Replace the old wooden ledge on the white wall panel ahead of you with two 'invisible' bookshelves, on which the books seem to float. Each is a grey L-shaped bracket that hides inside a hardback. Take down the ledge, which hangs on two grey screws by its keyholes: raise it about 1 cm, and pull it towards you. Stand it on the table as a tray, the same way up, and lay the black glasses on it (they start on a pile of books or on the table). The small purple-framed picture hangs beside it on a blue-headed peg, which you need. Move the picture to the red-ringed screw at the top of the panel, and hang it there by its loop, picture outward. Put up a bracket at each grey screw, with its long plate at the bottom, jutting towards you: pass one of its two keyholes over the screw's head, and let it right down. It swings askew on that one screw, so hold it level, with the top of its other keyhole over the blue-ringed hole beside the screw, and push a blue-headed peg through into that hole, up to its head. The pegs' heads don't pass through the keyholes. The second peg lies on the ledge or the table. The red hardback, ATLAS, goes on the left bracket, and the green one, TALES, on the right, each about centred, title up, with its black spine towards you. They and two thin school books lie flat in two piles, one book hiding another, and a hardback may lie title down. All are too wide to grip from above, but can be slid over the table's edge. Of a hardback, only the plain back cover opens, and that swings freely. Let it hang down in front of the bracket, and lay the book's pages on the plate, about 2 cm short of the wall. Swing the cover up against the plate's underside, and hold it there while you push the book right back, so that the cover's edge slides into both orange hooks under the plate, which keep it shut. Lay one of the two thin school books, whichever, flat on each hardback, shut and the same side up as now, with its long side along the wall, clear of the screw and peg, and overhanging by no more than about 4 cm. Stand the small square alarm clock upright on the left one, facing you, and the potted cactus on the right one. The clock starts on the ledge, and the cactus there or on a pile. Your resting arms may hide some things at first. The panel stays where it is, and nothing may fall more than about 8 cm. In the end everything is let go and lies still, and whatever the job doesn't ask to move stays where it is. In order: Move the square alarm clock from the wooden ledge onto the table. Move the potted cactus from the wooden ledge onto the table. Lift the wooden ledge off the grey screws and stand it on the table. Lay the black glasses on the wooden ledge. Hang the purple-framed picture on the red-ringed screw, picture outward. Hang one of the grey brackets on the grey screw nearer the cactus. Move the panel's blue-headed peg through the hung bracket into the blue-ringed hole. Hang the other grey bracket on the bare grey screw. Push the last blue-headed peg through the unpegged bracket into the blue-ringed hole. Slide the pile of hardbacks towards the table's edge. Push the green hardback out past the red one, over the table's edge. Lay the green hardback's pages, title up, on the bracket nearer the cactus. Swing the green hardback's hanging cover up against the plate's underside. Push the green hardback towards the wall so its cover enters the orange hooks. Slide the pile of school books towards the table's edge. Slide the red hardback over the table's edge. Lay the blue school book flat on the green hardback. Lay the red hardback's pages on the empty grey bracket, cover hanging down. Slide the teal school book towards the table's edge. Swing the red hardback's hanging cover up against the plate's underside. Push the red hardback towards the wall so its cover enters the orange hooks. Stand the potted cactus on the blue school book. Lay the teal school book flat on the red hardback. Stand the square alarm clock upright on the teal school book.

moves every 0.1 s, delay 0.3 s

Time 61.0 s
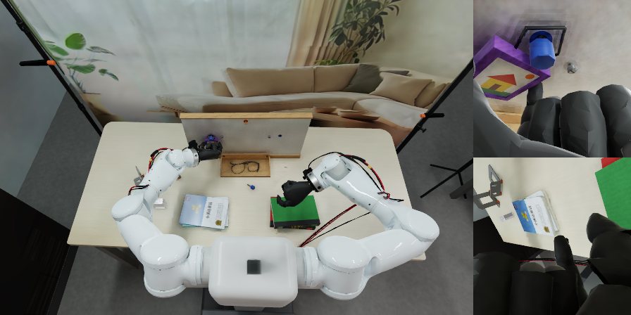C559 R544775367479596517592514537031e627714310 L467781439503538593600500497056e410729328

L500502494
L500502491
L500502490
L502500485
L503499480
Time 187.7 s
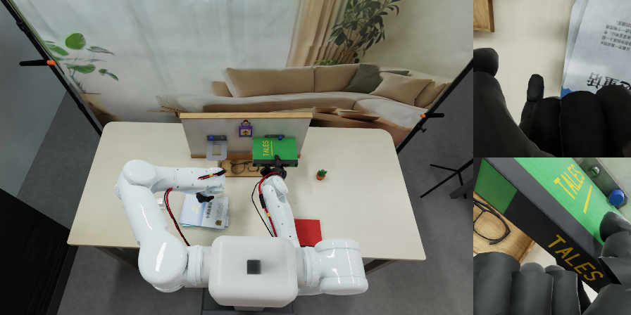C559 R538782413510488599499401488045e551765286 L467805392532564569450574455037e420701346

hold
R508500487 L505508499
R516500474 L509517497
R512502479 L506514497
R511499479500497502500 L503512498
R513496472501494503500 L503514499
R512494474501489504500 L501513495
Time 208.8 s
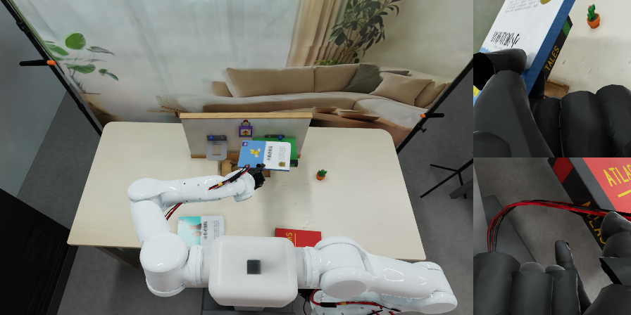C559 R561818301472521594501403523046e630720275 L525758392551502586508599493009e425723342

L514520502505499505495e524494510
L512512504506499504495
Re499499493 L507506503504499502495
Re499499492 L502505505502498501495
L501505508501497500495e509493505
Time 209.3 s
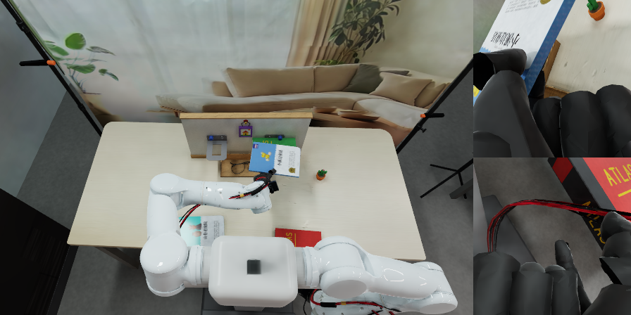C559 R561818301472521594501403523046e630720274 L535768393551495586499600506009e439724347

L502505508500497500495e510490506
L502501508502497501495
L502502507502497500495
L502503507
L501503507501498500495e508491505
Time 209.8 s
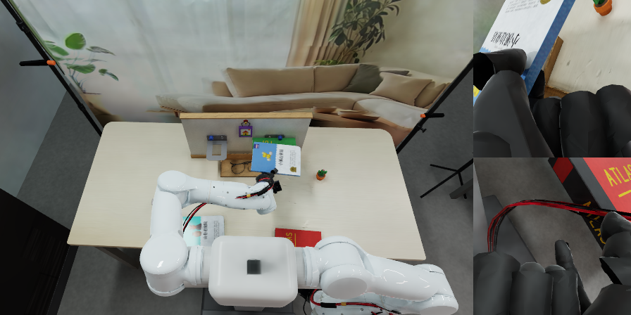C559 R561818301472521594501403523046e630720273 L536770396546495588498600507009e444722349

L501502504e509488506
Re499499494 L501497504
Re499499494 L500498502
L501498501
L501498501
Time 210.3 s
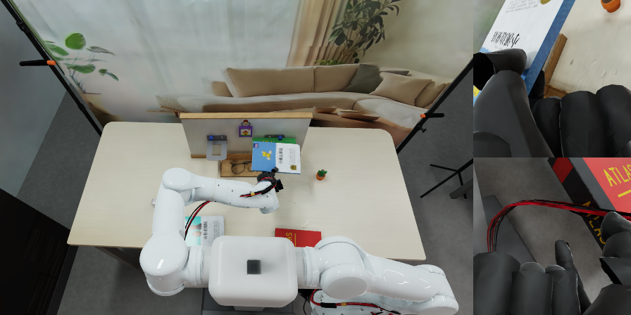C559 R561818301472521594501403522046e630719272 L536772398544495590498600507009e447720350

L501498501
hold
hold
hold
hold
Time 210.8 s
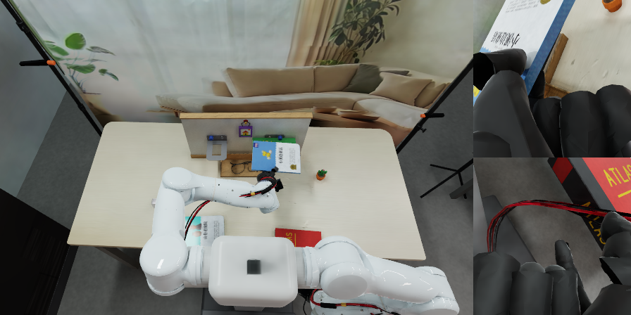C559 R561818301472521594501403523046e630719271 L537772398544494590498600508009e447720350

hold
L501502506498497500495
L502505512496495500495
L501503509497496500495
L500505507498497500495
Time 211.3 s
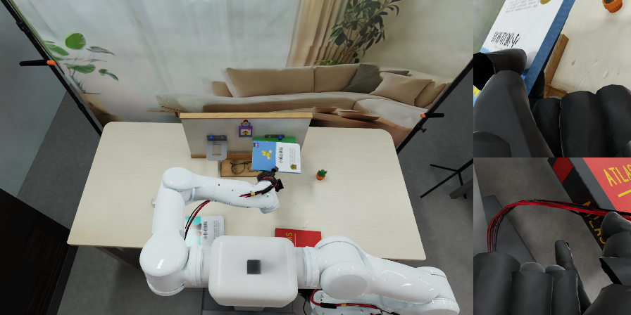C559 R561818301472521594501403523046e630719271 L537772399543495590498600507009e448720350

L502507506498497500495e509493503
L501505504e508489504
L500502504
L499505503
L501505499498499500514
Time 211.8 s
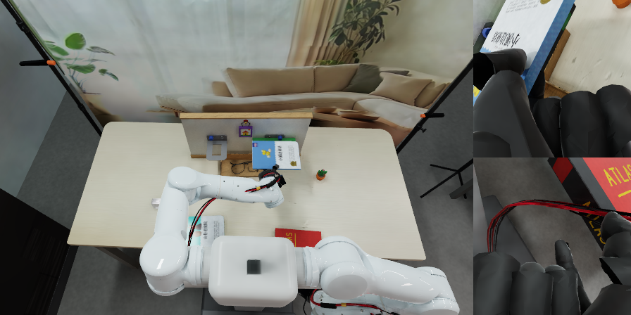C559 R561818301472521594501403523046e630719271 L538774403538498593498600503009e452719351

L501504496496499500506
L502502495496500500511e504490503
L502503495496500500510e504488504
L503501496497501500517
L502503495496500500513
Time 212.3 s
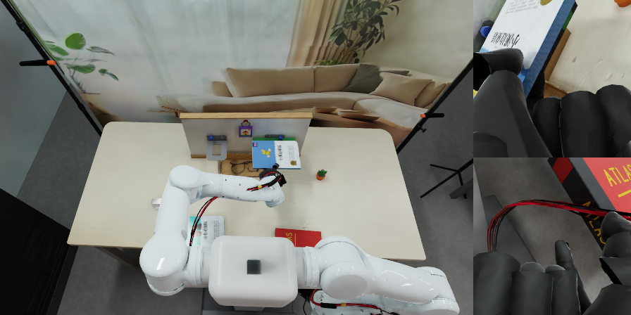C559 R561818301472521594501403523046e630719271 L538776402536501593498600499015e453717351

L501502496498500500506
L501501498e502496501
L500502498e502496501
hold
L499502498
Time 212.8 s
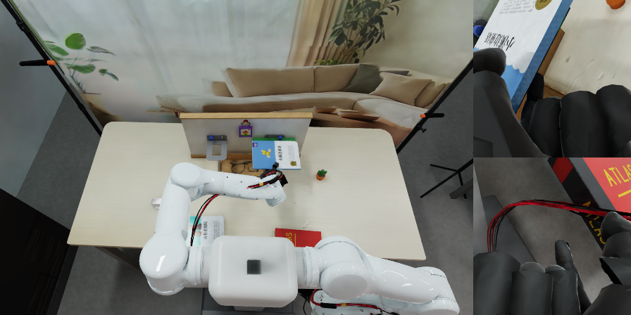C559 R561818301472521594501403523046e630719271 L539776401537504593499600497030e454715352

L499502498
L499502498
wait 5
R499501505506501499500 L500500490497500500500
R498502511511502498500 L500500480495500500500
R500503512509502498500 L498499476495500500500
R502503514506501498500 L493501476495501501500
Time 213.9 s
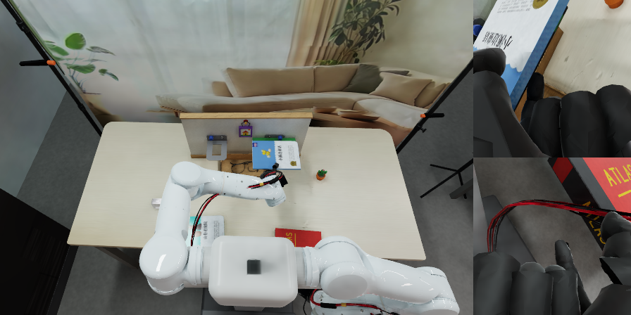C559 R561818302472517594501402518046e629720270 L539777399537506593498600494030e454714352

R503502515505501498500 L482505481495501503500e489486503
R502501515504501499500e497502491 L473508485495502505500e484483504
R502500513503500500500e498500490 L471507490497502505500
R503500511503500500500 L472508488496502505500
R503501511503500499500 L471510486495502506500
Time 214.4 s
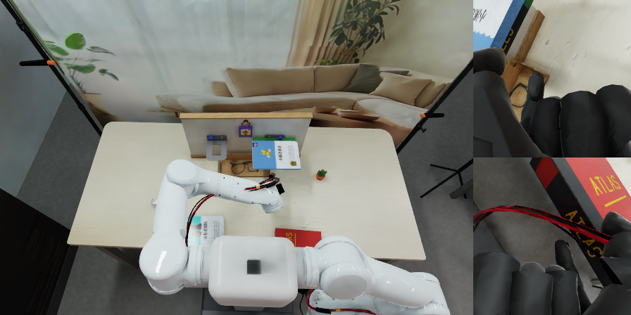C559 R560819309474507596499400507046e627725268 L531779389537517591493599484030e449711353

R502501511 L472509488495502505500e484485500
R501501508502501500484 L471509488495502505505e485483500
R501500503501501500484e498500492 L470508489497503505505
R501500501500500500494e498498491 L471509488496502505500
R501500500500500500480 L472509487495502505500
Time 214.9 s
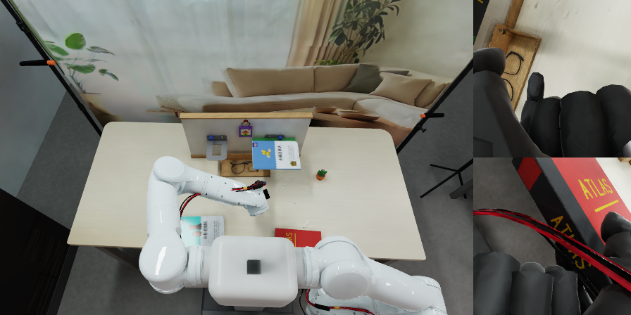C559 R561819313474503597498400503040e626725266 L516784382536529589484596476033e439706353

R500500500500500500480 L470509488495502505500e486486498
R500500500500500500489 L470510488495502505500e488485498
R501500501500500500489 L471509489496502506500
R501500500500500500489 L470510488496502506500
Re498499492 L471510488495502505500
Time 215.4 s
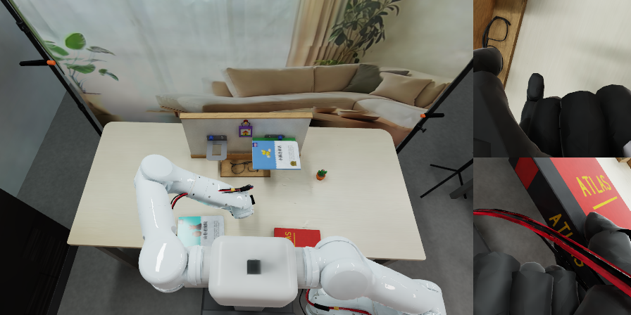C559 R561819314474503597499400502027e625725263 L500790376536540584475591468034e430701351

Re498498490 L470509488495502505506
L470509488495502505506e488489495
L471510488496502505500e491488496
L471509489496502505500
L470510488495502505500
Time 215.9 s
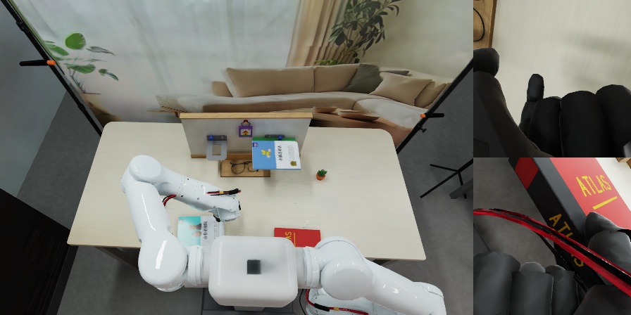C559 R561819314474503597499400502027e625725262 L484795369534551579465585461039e423697348

L471509489496502505500
L472511491496502505500
Re497499491 L475511493496502504500
Re497499490 L478509496497501503500
L482507498498500503500
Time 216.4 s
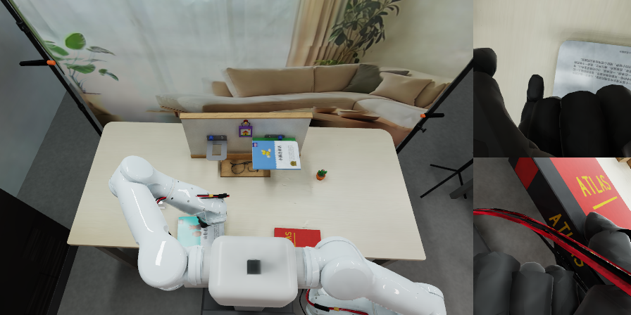C559 R561819314474503597499400502027e625725261 L469801363531560574456578455039e417694346

L490504500e503494502
L497505506e506496504
L499506511
L499507510
L500506507
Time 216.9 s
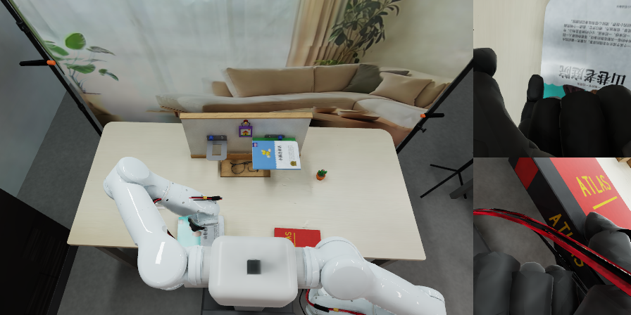C559 R561819313474503597499400502027e624724259 L462804361529564571453574453039e416693344

Re497499493 L501505507
Re497499492 L501505507
L501505507499501500500
L501504506
L502502505
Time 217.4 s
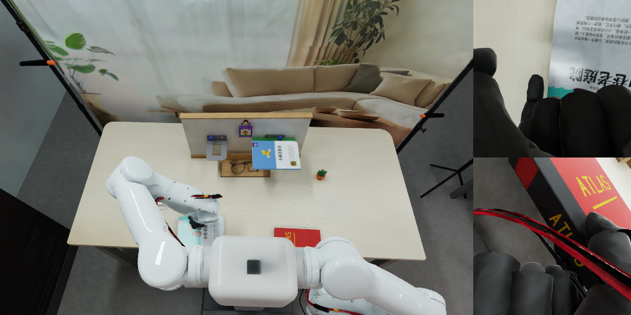C559 R561819314474503597499400502027e624724258 L461807365529564571453574453039e417694345

L502501502
L502500502
L502500502
L502500502
hold
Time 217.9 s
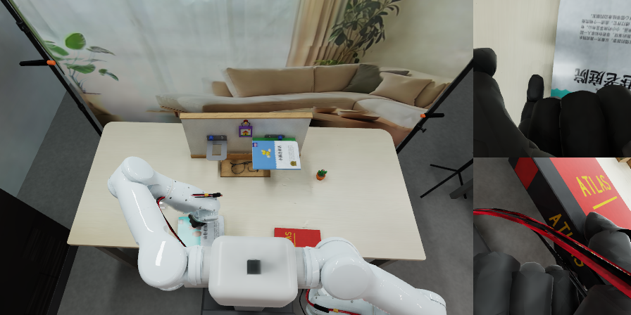C559 R561819314474503597499400502027e624724257 L461808366529565571452573452039e418695346

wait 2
L500508501
L500516502
L499515499
L499510497
L499505492
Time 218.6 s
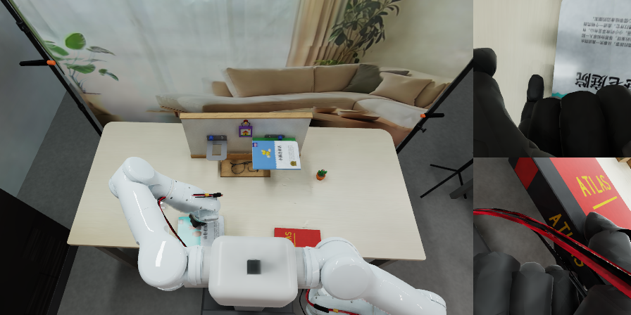C559 R561819314474503597499400502027e624724257 L462811367529565570452574452039e418696346

L499502488
L500501484
L500501482
L499501482
L499501484e496505497
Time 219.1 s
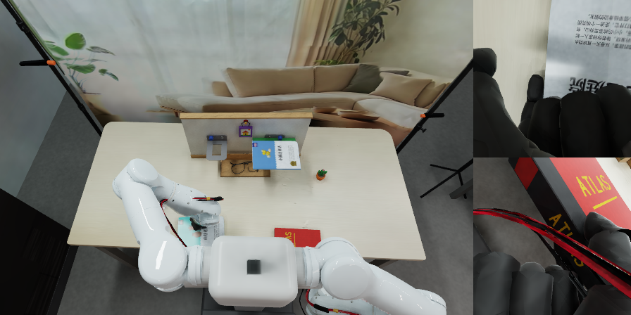C559 R561819314474503597499400502027e624724257 L462814363529564571453574453039e419700346

L499501486e497505498
L500500491
L500500493
L499500492
L499500489
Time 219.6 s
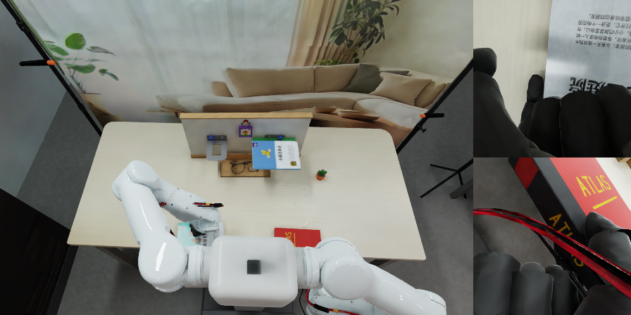C559 R561819314474503597499400502027e624724257 L462814357529564571452574453039e419701346

L499500489
L499501491
L499501494
L499500496
L499500497
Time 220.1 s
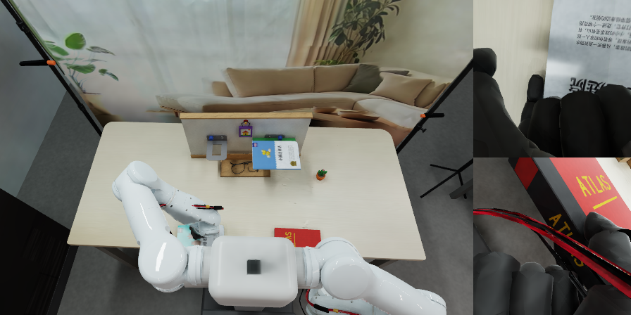C559 R561819314474503597499400502027e624724257 L462814354529564571452574453039e419701346

L499500497
L499500498
L499500498
L499500498
hold
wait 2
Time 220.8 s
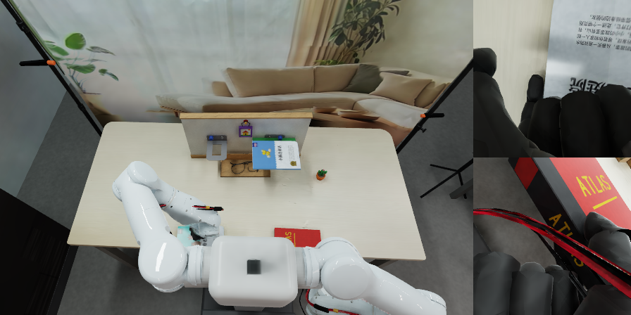C559 R561819314474503597499400502027e624724257 L462814353529564571452574452039e419702346

hold
R497489501501499500490 L500492502506499500500
R495478501503499500490 L500484503512499500500
R491469505505497500490 L497483510513497498500
R489467507506496500490 L492485518513494495500
R492478505505498501490e502492497 L493490515509495496500
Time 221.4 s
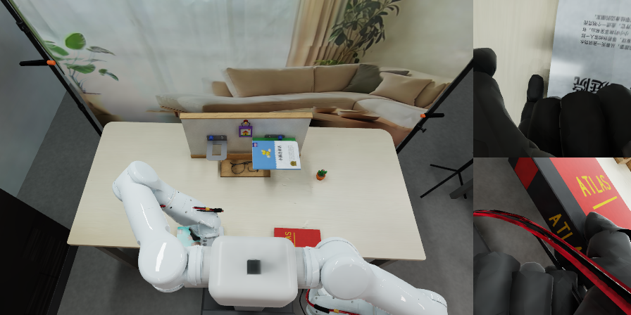C559 R561815314473501596498400500027e624722257 L462811354528558577453578459039e418701345

R492481507505498501490e500494495 L492492518507495496500
R490476510506496500490 L490490529508493494500
R490475512507496500490 L487490532509492494500
R491475515507497501490 L487489533510492493500e476503481
R490473519506497501490 L486489534510492492500e474505478
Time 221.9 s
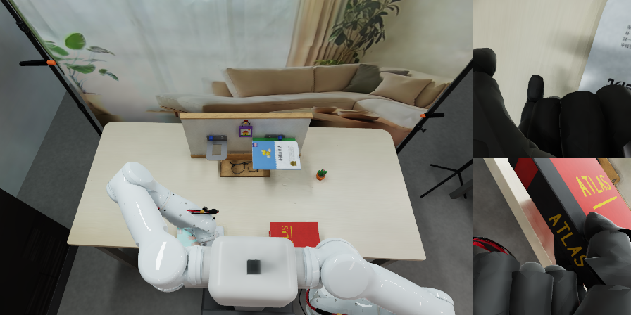C559 R556802317467491594498401490027e626718258 L458805363524542588463587468039e413700342

R491475519506497501490 L487491529508493493500
R491476524505497501490 L485491527509495493508
R491477528504497500490 L482491526510495492508
R492477530504498501490e501500504 L480492524510495493500
R488482530502498502490e498506500 L481493518511497495511e482509477
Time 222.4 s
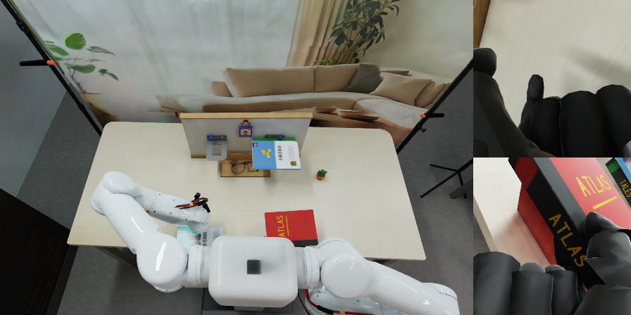C559 R551791325462483591499402481027e628717261 L451800378517524595479596480043e403701333

R483485530501497502490 L480495512511500496510e482510475
R480485533502497503490 L478498508511500496505
R488489523502498502490 L486498506507500497500
R486487521502495503490 L489496507507499499508
R480487523500492503490 L490492511511499500508
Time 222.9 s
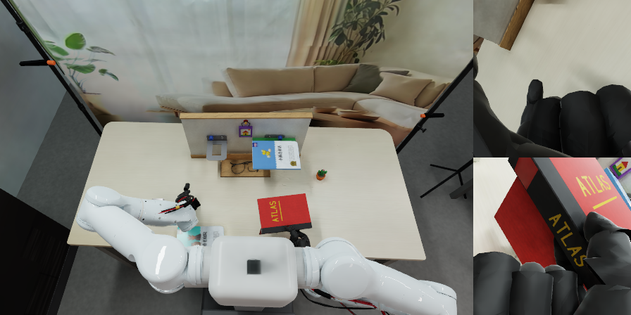C559 R544784340457481588502402480027e628719263 L441797386516503599489599498055e395703324

R478482529501491504490 L488491512513499500500e495512489
R485486520502494503490 L492495507508500500500e495511488
R485485519501493503490 L489487510508498497500
R477485520498488503490 L488475516512498494500
R479481523501489503490 L486476516512497495500
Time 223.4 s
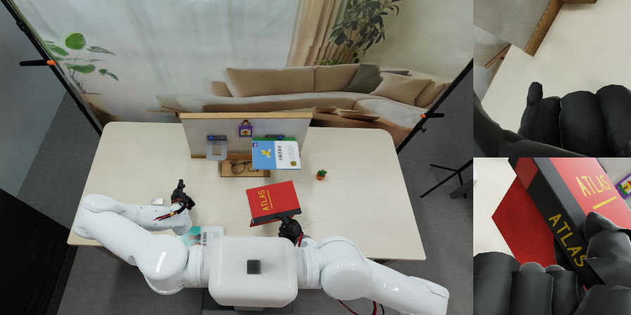C559 R536779350448479583509402481027e626725267 L437795389515488598490599513062e392706318

R481481519501490503490 L487475512508498494500e489500477
R481485516498489502490 L486470511506499491500e486495470
R481484517499489501490 L486465511506498490500
R488487513500493501490 L493476507504499494500
R484485513498491501490 L498489505502500498500
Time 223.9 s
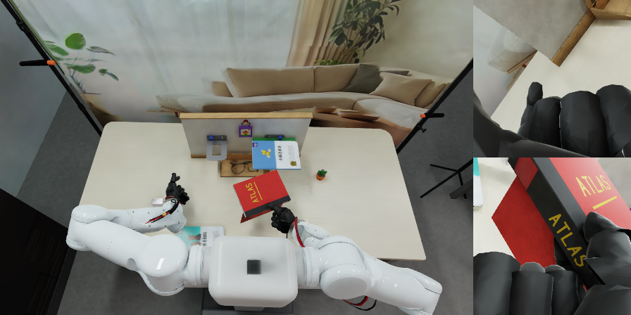C559 R525774357432481571516402490027e625730274 L430782395510471595501596529062e388706311

R476483515496485500490 L500496502
R483483516499490500490 L500497502
R482484515498491498490 L500497502
R474485513494486496490 L500498502
R480483513498490498490 L501498502
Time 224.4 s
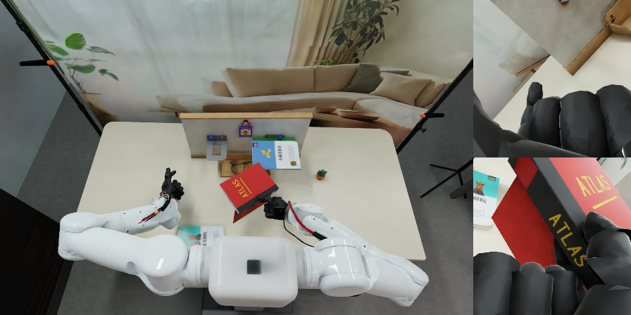C559 R516768363420484558517402498027e620738284 L428777396507468595506595531062e386704305

R481484514497492496490 L500498502
R473486512492489492490 L500498502e499503495
R479484513497493495490 Le499504495
R480489513497497492490e485489547 L498501499
R474494511492498487490e477480561 L499502499
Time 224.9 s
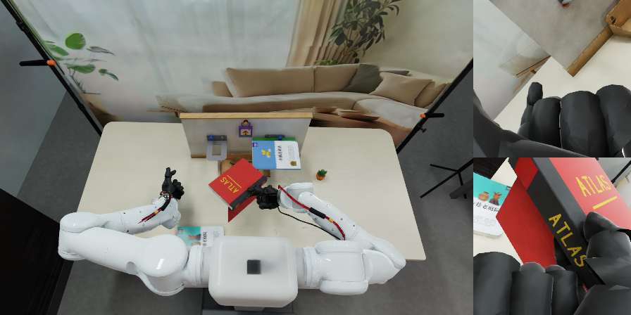C559 R505763367409500541506401514027e611744302 L429776397508467594506594532062e386704305

R470497512495504487490
R471506510498510488490
R472515501502513494490e475500520
R474518500508515499490e482505507
R478521494509514501490
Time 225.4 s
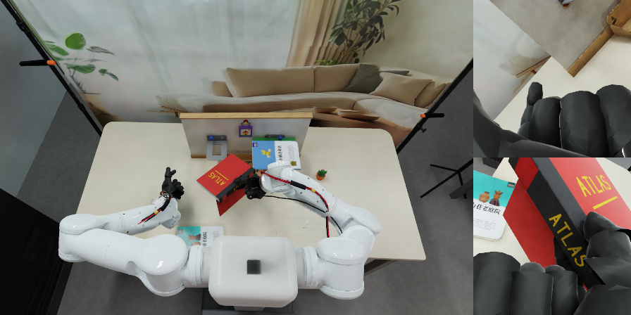C559 R493762373414522546489404524027e598743323 L429776397507467594506594532062e386705304

R478520491509512503490
R480520492509512503490e483513495
R483518494509511502490e484509498
R488513495506507501490
R493509501502503501490
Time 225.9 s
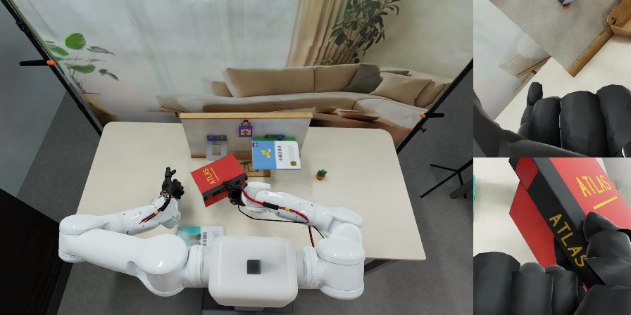C559 R483771375431509572496400508027e588747325 L429776397507467594506595532062e386705304

R497505507
R498503509501501500490
R498501509
R499500509502501501490e500494508
R499500508e500493508 Le499503495
